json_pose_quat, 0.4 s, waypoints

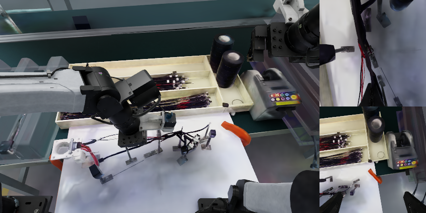R 275 -359 318, 49 -1 -87, -3 -100 0, 95. L 177 -55 97, 2 -27 -96, -100 -6 -1, 3. Camera -69 -106 596, 59 0 -81, 0 -100 0
{"right": {"position": [0.275, -0.359, 0.318], "rotation": [0.004, 0.967, -0.014, 0.254], "gripper": 0.095}, "left": {"position": [0.177, -0.055, 0.097], "rotation": [0.091, 0.719, -0.681, 0.102], "gripper": 0.003}}

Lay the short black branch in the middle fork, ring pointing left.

{"left": {"position": [0.178, -0.055, 0.079], "rotation": [0.087, 0.723, -0.681, 0.085], "gripper": 0.000}}
